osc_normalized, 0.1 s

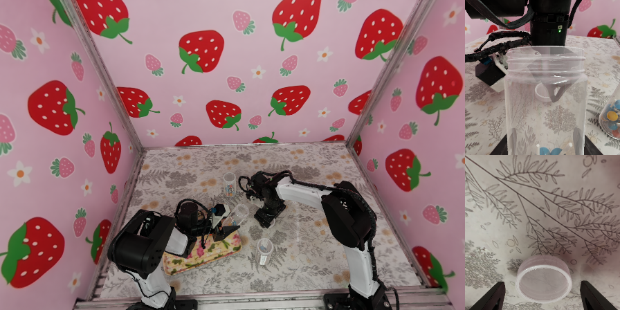R 302 -64 26, 0 0 -100, 70 -71 0, 73. L 268 77 94, 27 -94 -22, -96 -28 0, 54. Camera -104 77 866, 68 0 -74, -3 -100 -2

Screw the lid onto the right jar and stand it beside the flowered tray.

[-0.001, -0.001, -0.006, -0.004, 0.005, 0.000, -0.56, 0.004, 0.000, 0.005, -0.001, -0.005, 0.007, 0.71]
